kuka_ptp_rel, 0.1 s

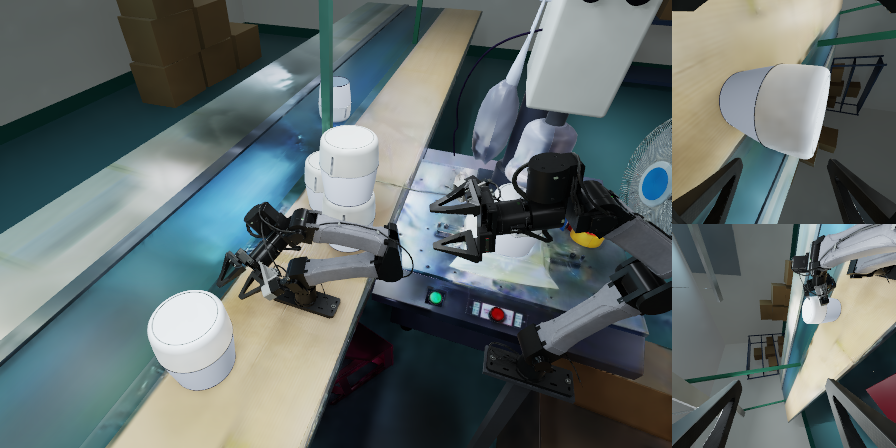R joints 106 61 95 -46 0 87, -90 -16 477, -29 93 -24, 11 -22 -97, 91. L joints 105 17 29 -49 -42 -117, -156 426 184, -80 38 -46, -40 21 89, 92. Camera -615 -27 910, 70 28 -65, 36 -93 0

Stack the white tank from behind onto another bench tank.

R: PTP_REL {A1 0.08, A2 -0.02, A3 -0.05, A4 0.03, A5 0.08, A6 0.02}
R: GRIP(92.0)
L: PTP_REL {A1 -0.20, A2 0.03, A3 -0.05, A4 0.06, A5 -0.16, A6 -0.08}
